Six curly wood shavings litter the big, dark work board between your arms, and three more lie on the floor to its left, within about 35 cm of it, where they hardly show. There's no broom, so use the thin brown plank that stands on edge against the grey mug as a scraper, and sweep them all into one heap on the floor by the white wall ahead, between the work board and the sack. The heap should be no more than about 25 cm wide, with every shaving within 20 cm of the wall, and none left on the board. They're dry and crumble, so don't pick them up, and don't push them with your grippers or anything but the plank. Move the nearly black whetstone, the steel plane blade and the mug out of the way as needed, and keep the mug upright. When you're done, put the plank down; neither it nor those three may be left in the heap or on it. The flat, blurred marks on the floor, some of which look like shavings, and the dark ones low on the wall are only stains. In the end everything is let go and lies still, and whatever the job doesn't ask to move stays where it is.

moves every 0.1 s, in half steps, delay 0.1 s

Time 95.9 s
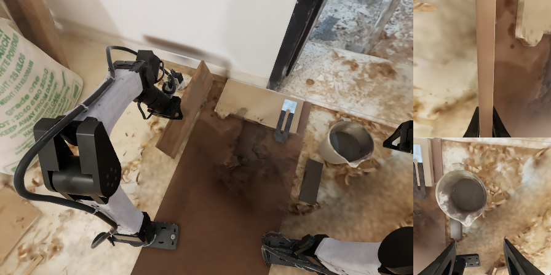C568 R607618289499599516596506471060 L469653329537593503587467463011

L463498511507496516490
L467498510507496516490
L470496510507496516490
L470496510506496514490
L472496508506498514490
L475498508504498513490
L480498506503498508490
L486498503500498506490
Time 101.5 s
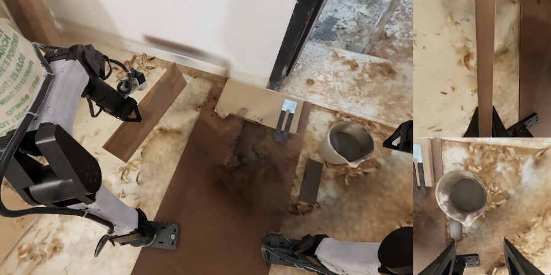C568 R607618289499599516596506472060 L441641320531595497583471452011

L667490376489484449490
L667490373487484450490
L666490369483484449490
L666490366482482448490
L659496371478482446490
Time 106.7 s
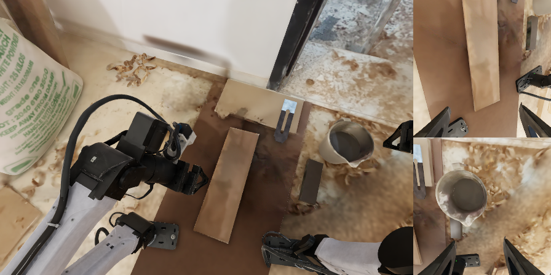C568 R607618289499599516596506471060 L484630275551586506581454463084

L487496516503490508500
L489496517503490508500
L491500514501492507500
L493502510500494506500
L496504504
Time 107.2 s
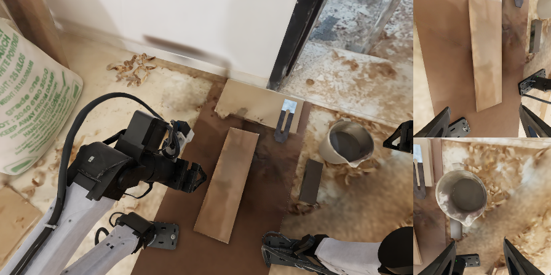C568 R607618289499599516596506471060 L483629276548587509583457465084

L497502503
hold
hold
hold
hold
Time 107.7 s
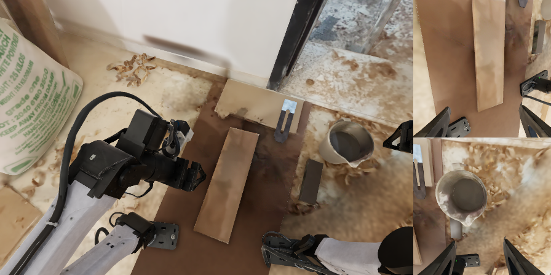C568 R607618289499599516596506471060 L483630277547588509584458466084

hold
hold
hold
hold
hold
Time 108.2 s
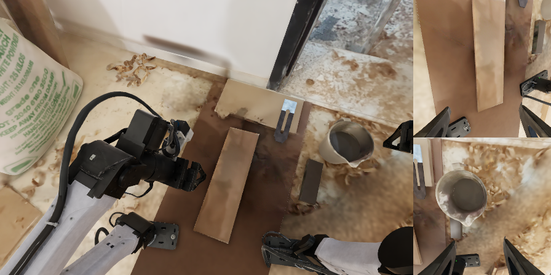C568 R607618289499599516596506472060 L483630277547588509584458466084

hold
hold
hold
hold
hold
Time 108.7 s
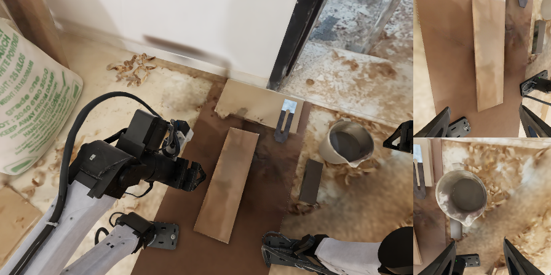C568 R607618289499599516596506471060 L483630277547588509584458466084

done
